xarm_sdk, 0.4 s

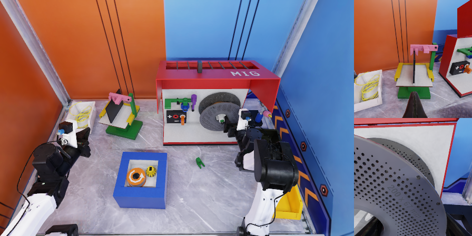R 492 -332 155, 99 10 0, 10 -99 -1, 82. L 338 268 257, 96 -26 -8, -26 -97 -1, 0. Camera -127 -58 873, 65 -1 -76, -1 -100 0
right.set_servo_cartesian([491.6, -331.5, 155.5, -129.2, -89.6, -45.0])
right.set_gripper_position(742)
left.set_servo_cartesian([338.4, 267.8, 256.6, -175.7, -85.4, -19.3])
left.set_gripper_position(0)

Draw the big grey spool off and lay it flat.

right.set_servo_cartesian([491.8, -330.1, 154.7, -151.3, -89.5, -22.8])
right.set_gripper_position(540)
left.set_servo_cartesian([338.4, 267.7, 256.7, -174.9, -85.5, -20.2])
